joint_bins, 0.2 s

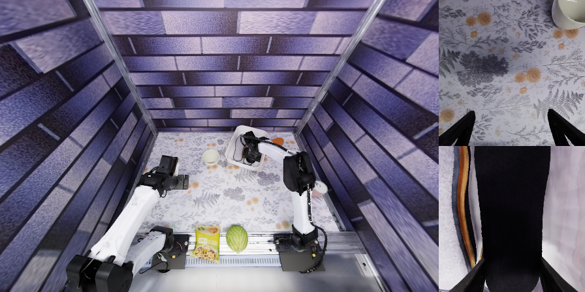R joints 22 128 100 -48 12 40, 465 -160 39, 31 -11 -94, -34 -94 0, 63. L joints -10 62 51 -55 -3 -9, 245 273 144, 42 0 -91, -1 -100 0, 93. Camera -56 59 798, 64 0 -77, -1 -100 0

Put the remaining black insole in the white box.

128 128 127 129 128 128 162 128 128 128 128 128 128 254
